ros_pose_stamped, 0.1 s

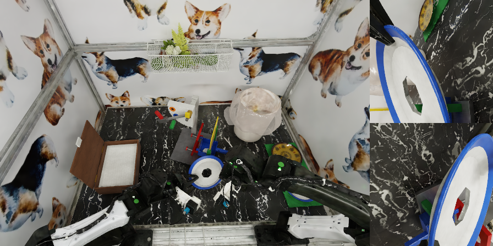R 163 -69 217, 33 42 -85, 41 74 53, 4. L 161 35 186, 36 -86 -36, -44 18 -88, 39. Camera -128 69 894, 63 -1 -77, -3 -100 -1
right_pose: {position: {x: 0.1626, y: -0.0693, z: 0.2174}, orientation: {x: 0.253, y: 0.927, z: 0.255, w: 0.108}}
right_gripper: {position: 0.0043}
left_pose: {position: {x: 0.1610, y: 0.0349, z: 0.1864}, orientation: {x: -0.297, y: 0.768, z: -0.567, w: 0.018}}
left_gripper: {position: 0.0387}

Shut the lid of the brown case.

right_pose: {position: {x: 0.1630, y: -0.0689, z: 0.2194}, orientation: {x: 0.255, y: 0.925, z: 0.260, w: 0.105}}
right_gripper: {position: 0.0000}
left_pose: {position: {x: 0.1515, y: 0.0576, z: 0.1854}, orientation: {x: -0.303, y: 0.774, z: -0.556, w: 0.013}}
left_gripper: {position: 0.0398}
